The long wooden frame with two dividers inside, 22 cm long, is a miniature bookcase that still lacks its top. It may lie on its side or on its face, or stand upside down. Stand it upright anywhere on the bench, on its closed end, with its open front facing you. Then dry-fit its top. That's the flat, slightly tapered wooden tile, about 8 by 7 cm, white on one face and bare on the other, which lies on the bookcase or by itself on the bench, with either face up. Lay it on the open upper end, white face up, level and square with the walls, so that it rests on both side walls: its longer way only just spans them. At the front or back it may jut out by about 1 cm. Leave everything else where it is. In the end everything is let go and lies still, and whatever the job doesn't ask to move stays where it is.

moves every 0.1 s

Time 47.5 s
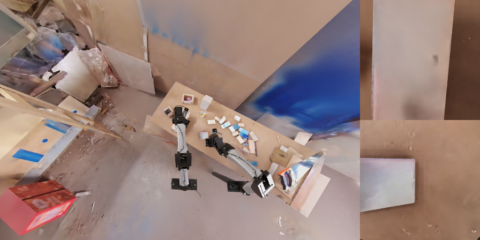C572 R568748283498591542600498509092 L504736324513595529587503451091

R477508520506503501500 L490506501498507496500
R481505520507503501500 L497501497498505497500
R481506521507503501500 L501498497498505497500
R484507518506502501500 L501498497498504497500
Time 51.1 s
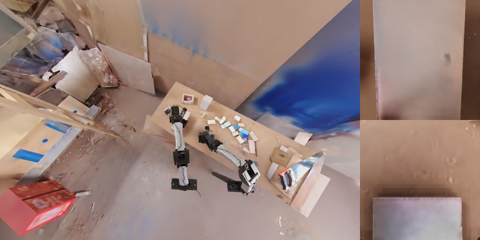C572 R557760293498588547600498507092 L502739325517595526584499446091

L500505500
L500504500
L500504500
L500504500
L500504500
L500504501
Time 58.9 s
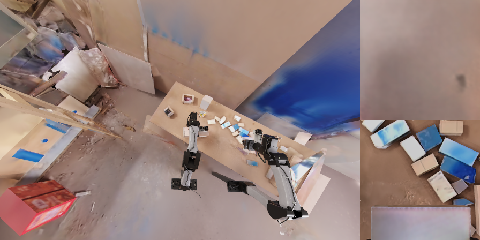C572 R629712275501589546600502495077 L537746301527596496499497400076

R528470477500500502490 L524470472502517494490
R520474479 L521471474501514494490
R518475478501498501490 L521472474501514494490
R518476477500497502490 L520474474501515494490
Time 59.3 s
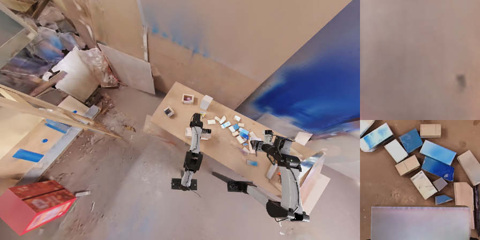C572 R639706272502589546600502491077 L542746297526596493486497401076

R523474476500499502490 L520475473501515494490
R518475479 L519474474501514494490
R510482482500497502490 L516476477501511494490
R506489484499497503490 L513478480501509494490
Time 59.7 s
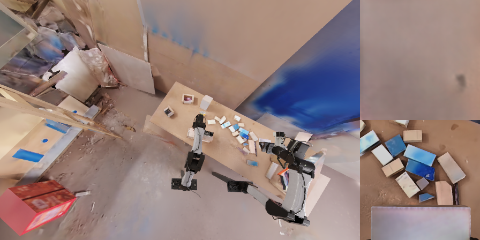C572 R649698269504587549599502488077 L546747294525596490475496403076

R505491486498498503490 L511480482501507494490
R503492488498498503490 L510481483501506494490
R498494490499498503490 L510481485501505494490
R494496490499498503490 L511484486501505494490
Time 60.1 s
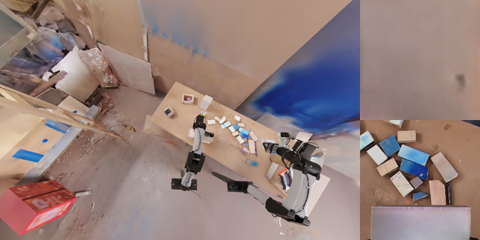C572 R653696268504587549599502488077 L546747293525596489473496404076

R492498491499498503490 L511487487501505494490
R491498491499498503490 L511490487501505494490
R492497492499498503490 L511491487501505494490
R492497492499498503490 L511492486500505494490
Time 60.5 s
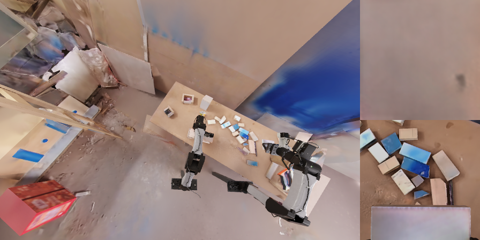C572 R652697267503588548599502489077 L546747293525596490473497404076

R493497493 L511495485499505494490
R495497495 L511495485499505494490
R497497496 L511494485499505494490
R498497498 L511494485498505494490
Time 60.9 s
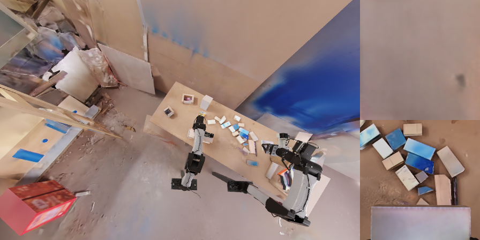C572 R651697266500589546599505490077 L546748293525596491473498404076

R499496498 L511494485498505494490
R500496499 L511494485498505495490
R500497499 L511494485498505495490
L511494487498504495490
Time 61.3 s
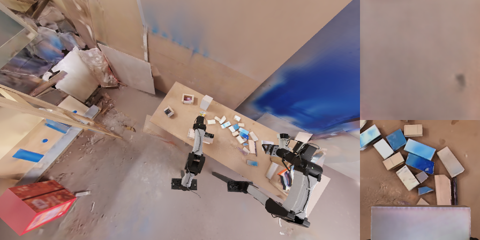C572 R650696265501588547599505490077 L547748292526596491471498404076

L509494488498504495490
L509494488498503495490
L508494490498502495490
L506494494499501496490
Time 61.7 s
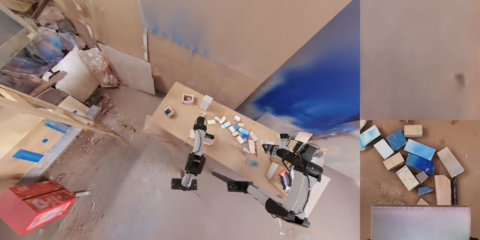C572 R650696265501588547599505490077 L548748290527596489468498405076

L504494496
L503495496
L502495497
L501495499
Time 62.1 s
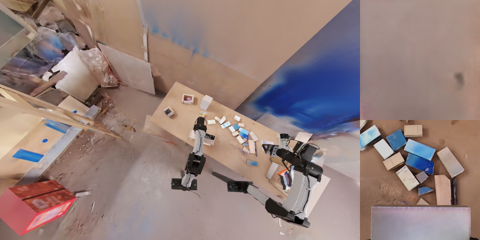C572 R650696265501588547599505490077 L550747289530595488467498406076

L499495501
L498495502
L497496502
L497496502
L497496502
L497496502
L497496502
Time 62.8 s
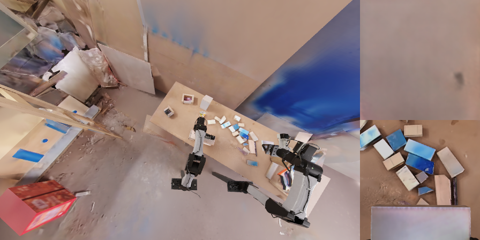C572 R650696265501588547599505490077 L550747288531594488467498406076

L498497502
L498498502
L498499502
L498499503
L498499503
L498499503
L499499503
L499499503
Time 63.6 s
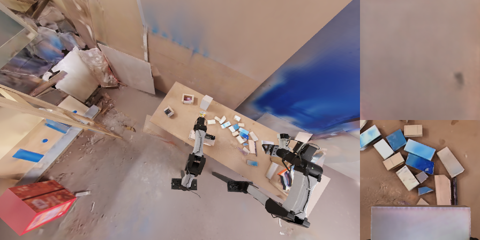C572 R650696265501588547599505490077 L550746288531594487467498406076

L499499502
L499500502
hold
hold
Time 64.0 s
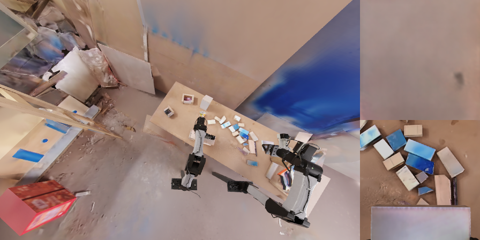C572 R650696265501588547599505490077 L550746289530595488467499406076

hold
hold
hold
L500501500499500500516
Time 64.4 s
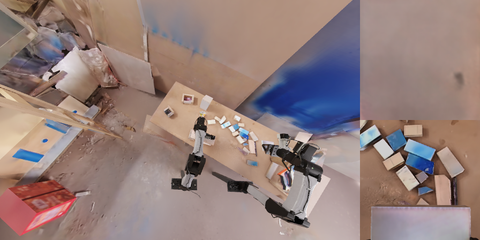C572 R650696265501588547599505490077 L550746289530595488467499406076

L500500500499500500516
L500501500499500500514
L500504497
L499505496
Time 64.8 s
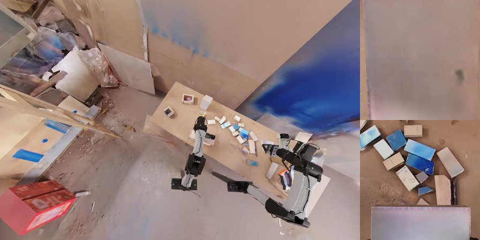C572 R650696265501588548599505490077 L550745290530595489467500406090

L499505496
L495506498500499507500
L492507499502498512500
L491507500502498512500
L492506500504498517500
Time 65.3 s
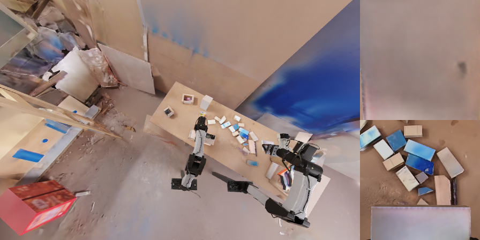C572 R650696265501588548599505490077 L548746290524597490469498405090

L492504500506498521500
L492503500508499525500
L492500501509499527500
L492499502509499527500
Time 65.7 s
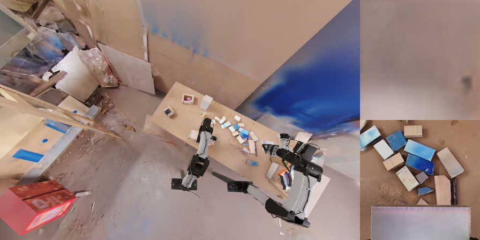C572 R650696265501588548599505490077 L548747289502600496469497405090

L492497503510499526500
L495497504508500520500
L498500504506501514500
L498501504504500509500
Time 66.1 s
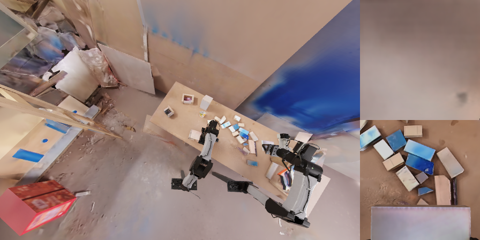C572 R650696265501588548599505490077 L549746288486599502469498405090

L498503504503500507500
L498503504502500505500
L499504504501501504500
L499504503501501504500
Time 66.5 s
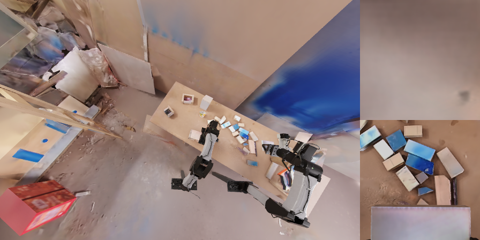C572 R650696265501588548599505490077 L548746288484599503469498405090

L500504503501501503500
L500505502500501503500
L500505502
L500506501
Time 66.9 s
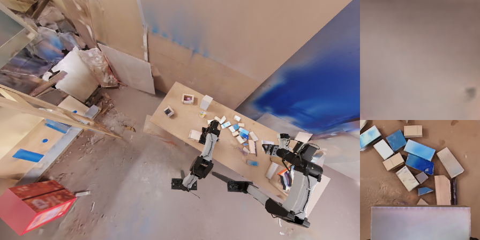C572 R650696265501588548599505490077 L548745290482598505469499405090

L499507499
L499505499
L500503499
hold
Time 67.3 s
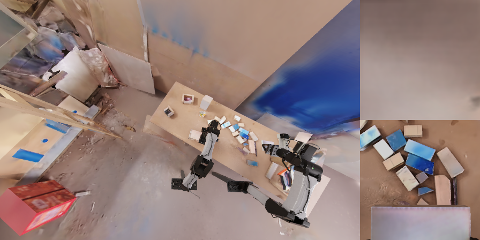C572 R650696265501588548599505490077 L548746290481598504469498405090

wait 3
L500502499
L500504499
L500504499500500500460
L500504499500500500460
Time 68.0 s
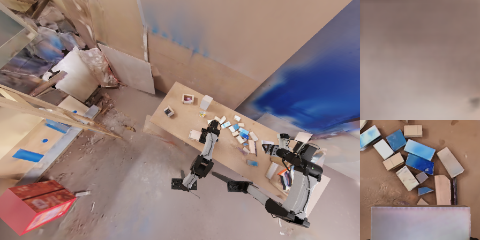C572 R650696265501588548599505490077 L548746289481598504469498405076

L500504499500500500460
L500504499500500500460
L500504499500500500460
L499500496499500500490
L497497493497500501490
L500484492497499499490
L502471491496497498490
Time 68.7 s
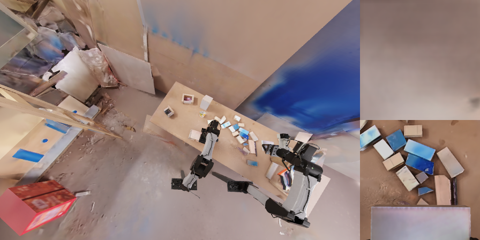C572 R650696265501588548599505490077 L548746289480598503469497405076

L514458496499494490490
L527448504503491483490
L537452508506489476490
L541456509506489473490
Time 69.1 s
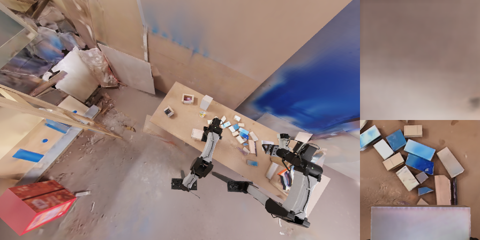C572 R650696265501588548599505490077 L554737291491600504477502403076

L543459508506489471490
L546455511508489468490
L550451514510489465490
L553446517512490463490
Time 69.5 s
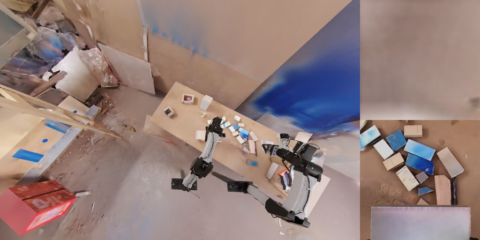C572 R650696265501588548599505490077 L562735291510599502489503401076

L553442516513491461490
L553441514512493460490
L551444510511495460490
L551445510511496460490
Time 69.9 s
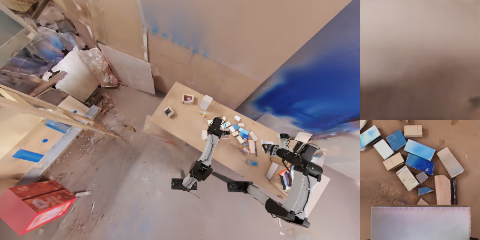C572 R650696265501588548599505490077 L572730292535593507501507400076

L549445508511498459490
L549442507511500458490
L548439504511502457490
L546437501512503456490
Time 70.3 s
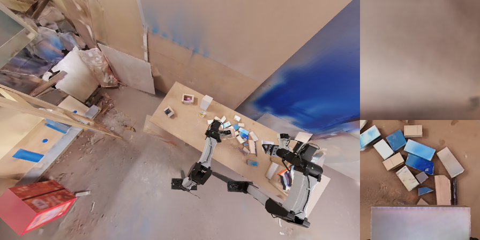C572 R650696265501588548599505490077 L581731290557582508509503400076

L538437503513504464490
L536436500513506464490
L536435497514508462490
L532440487512511460490
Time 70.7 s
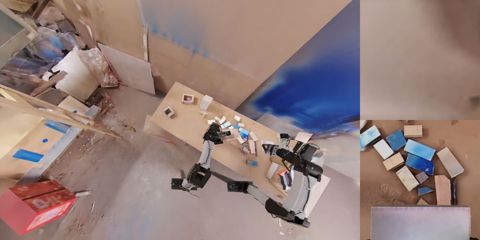C572 R650696265501588548599505490077 L587731287573568507511499401076

L530440481511513459490
L527441477511515459490
L523441473512516460490
L517446468512518463490
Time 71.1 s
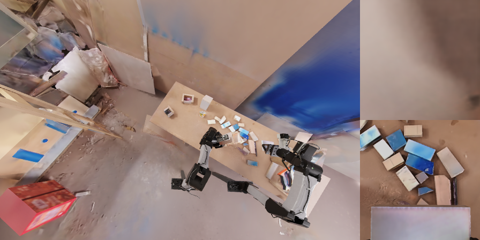C572 R650696265501588548599505490077 L590733279587549501505492401076

L512453466511519465490
L509462471512517470490
L507469476512515475490
L507473483512513479490
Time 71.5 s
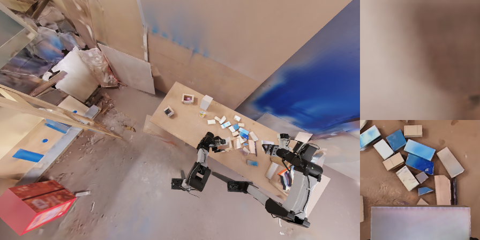C572 R650696265501588548599505490077 L591735270594533493496489401076

L507478490512511483490
L506482494512509486490
L505484496511508488490
L504486496510507490490
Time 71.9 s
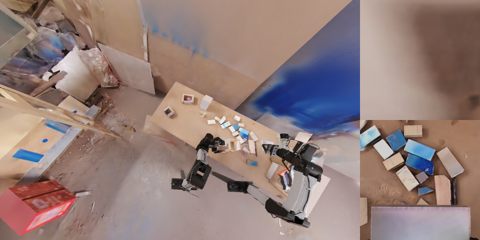C572 R650696265501588548599505490077 L592736269596527490492492401076

L503488496508506491490
L502490496507506492490
L502491496507505493490
L502494496505505494490
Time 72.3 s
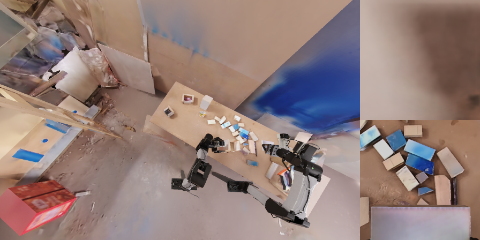C572 R650696265501588548599505490077 L592737268596525489490495401076

L501496496504504495490
L501496496504504495490
L501495496503504496490
L500495497502503496490
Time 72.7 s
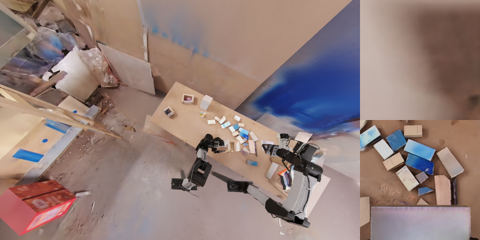C572 R650696265501588548599505490077 L592737268597524489489497401076

L500495497502503497490
L500495497502503497490
L500495497502503497490
L500495497502503497490
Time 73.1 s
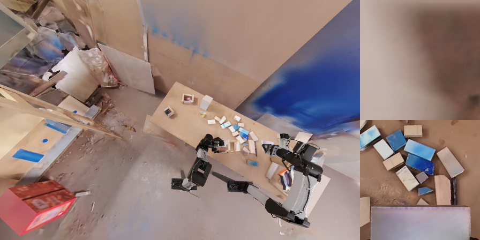C572 R650696265501588548599505490077 L592737268597523489489497401076

L500495497502503497490
L500494497502502498490
L500494498502502498490
L500494499
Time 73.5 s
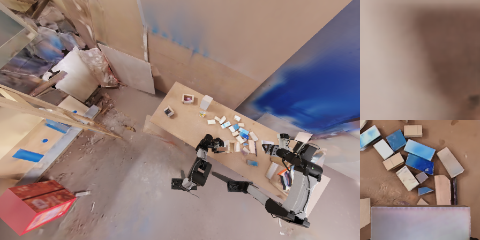C572 R650696265501588548599505490077 L592737267597522487487497401076

L501494500
L501494501
L501495502
L501495502
L501495502
L500498501501500499490
L500500500500500500490
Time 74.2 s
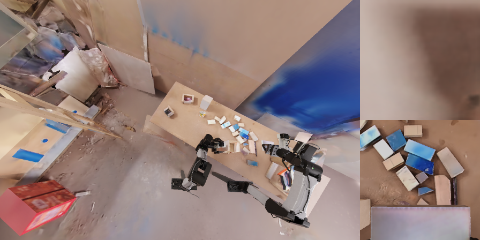C572 R650696265501588548599505490077 L592737267597522486487497401076

L500500500500500500516
L500500500500500500516
L500500500500500500515
L500502501
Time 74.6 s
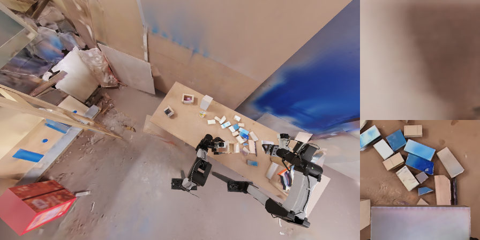C572 R650696265501588548599505490077 L592737266597521485485497401091

L500502502
L500502502
R490501498498504500490 L495503500
R480501496497507501490 L491503499499500502500
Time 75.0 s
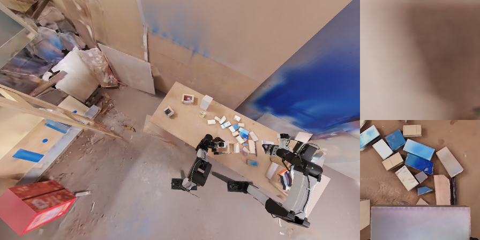C572 R650696265502588547599504489077 L592737266597521485485498401091

R468501495496507501490 L485502499
R458499493497506501490 L481501498498501502500
R456497490497506501490 L477499499
R469498489497506501490 L481497498
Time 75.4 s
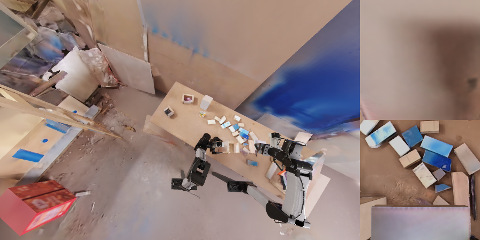C572 R636696266500589546599505490077 L588738267596522485485497401091

R471500487497506500490 L481495498498500501500
R468501486496506500490 L478495499497499502500
R460500485496504499490 L474493501497498502500
R468499486497504500490 L478494500497498502500
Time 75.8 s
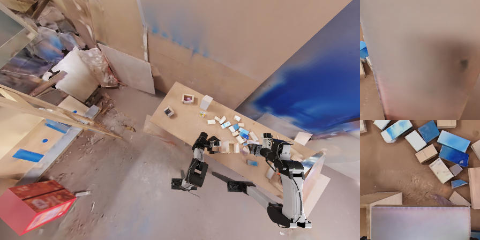C572 R624696265500590544599505491077 L583736269596523487488496401091

R472499484498505499490 L479492504496496503500
R471498483499505499490 L480490509495494505500
R463498481500504498490 L477486515495491506500
R471499483500504499490 L481485515497492506500
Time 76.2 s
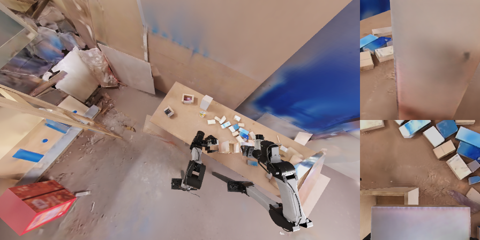C572 R611695263498589545600505493077 L577734271596525491493492401091

R474502485500505499490 L482486518496490507500
R474505487501505498490 L482488521495487509500
R471505489501504498490 L480488524494486510500
R479503492502504499490 L484490519495488509500
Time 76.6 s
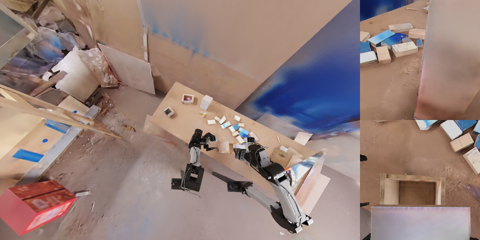C572 R600697259497589545600505495077 L573731277595530499502490401091

R493503499502506499490 L484490518495488509500
R500505503502506498490 L484491516493488509500
R500505504502504498490 L483490518493487509500
R498504505502503498490 L483489518494488508500
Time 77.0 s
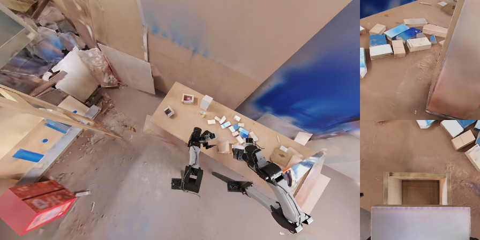C572 R599699259499589545600505492077 L570728282593536506511487401091

R497503504 L485490514495489507500
R498502504 L487492511496491506500
R499502503 L488491509496492505500
R500501503 L489489510497492505500
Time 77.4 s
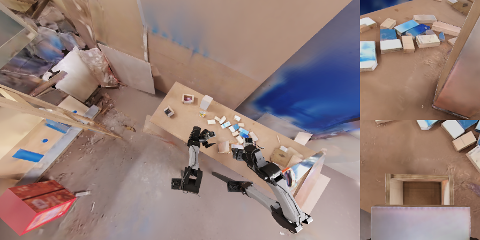C572 R599699259499589546600505492077 L568728284591539510518485403091

R500501502 L489488511498493505500
R500501502 L489487510499493504500
R500501502 L490489508499494503500
R500502502 L491492505499495503500
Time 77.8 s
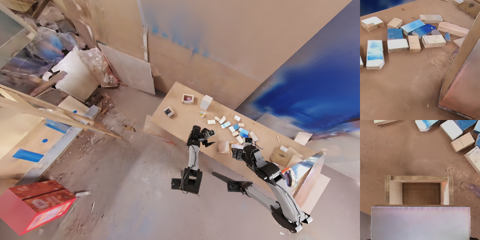C572 R599699260501588547599504491077 L567726286590541513521485403091

L493493503499496503500
L493492503499496503500
L493492503499496502500
L494491503499496502500
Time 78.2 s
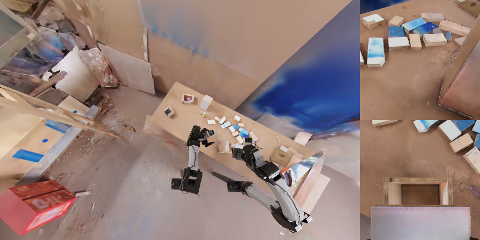C572 R599699260502588547599504490077 L566726286590542514522484404091

L494492503500497502500
L497495502
L498500501
L499503500
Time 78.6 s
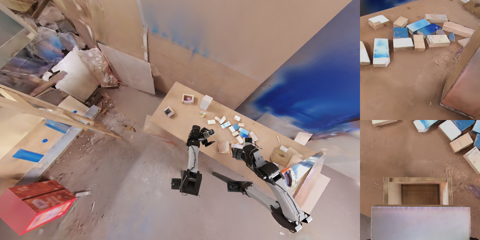C572 R599699260502588547599504490077 L565724287589543516525485404091

hold
hold
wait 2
R499505505500499500490
R498509509500498501490
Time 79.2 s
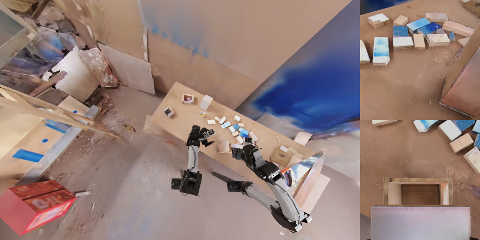C572 R598700260502588547599504490077 L565724287589544516525484404091

R497511511
R497509512
R497505510500497501490
R499504508500497501490
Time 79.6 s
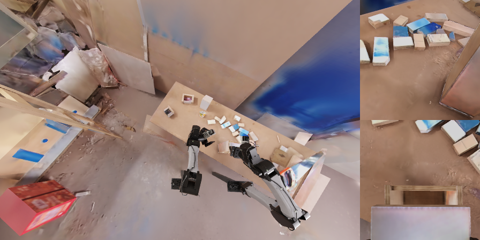C572 R597703263502588547600503491077 L565724287589544516525484404091

R500505507
R501507506
R500507506498498501490
R500506506498498501490
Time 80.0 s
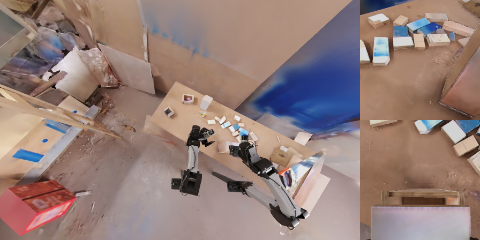C572 R597705264503589546600502491077 L565724287589544516525484404091

R500503505499498502490
R500500503499498502490
R500499501500498502490
R500499500499498502490
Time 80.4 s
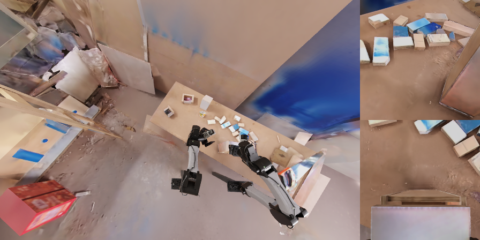C572 R597706265503589546600502490077 L565724287589544516525484404091

R500499500499498502490
R501502500499498502490
R503504500
R502503499
